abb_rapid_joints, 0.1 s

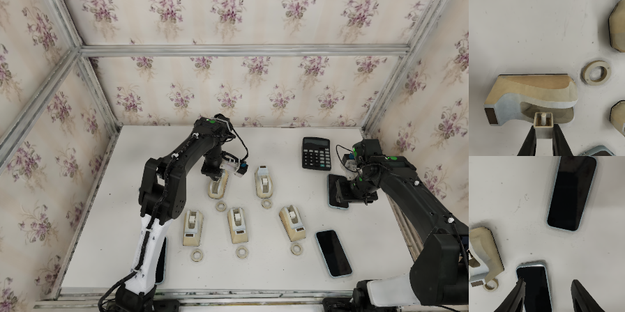R joints 0 82 65 -59 0 0, 291 -303 145, 25 0 -97, 1 -100 0, 47. L joints -24 135 123 -76 2 80, 423 109 77, 1 -3 -100, -97 23 -1, 17. Camera -135 59 870, 64 -2 -77, -1 -100 1
T_ROB_R: MoveAbsJ [-0.2,81.7,64.7,-59.2,0.2,-0.1], vmax, fine, tool0;
T_ROB_R: g_MoveTo 47.4;
T_ROB_L: MoveAbsJ [-24.1,135.3,123.0,-76.4,2.2,79.5], vmax, fine, tool0;
T_ROB_L: g_MoveTo 17.0;

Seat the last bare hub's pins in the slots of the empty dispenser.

T_ROB_R: g_MoveTo 46.9;
T_ROB_L: MoveAbsJ [-24.0,135.4,122.5,-76.0,2.2,79.5], vmax, fine, tool0;
T_ROB_L: g_MoveTo 11.5;
